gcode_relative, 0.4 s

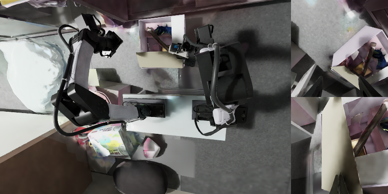R 250 13 188, -10 73 -67, 93 -16 -32, 0. L 321 298 292, -2 -1 -100, 70 -72 -1, 56. Camera 266 -65 987, -27 31 -91, -6 -95 -30

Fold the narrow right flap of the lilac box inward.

T1 G91 G1 X8.3 Y-2.1 Z-27.4 A-1.0 B0.3 C0.0 S0.0
T2 G91 G1 X0.0 Y0.0 Z0.0 A0.0 B0.0 C0.0 S56.9
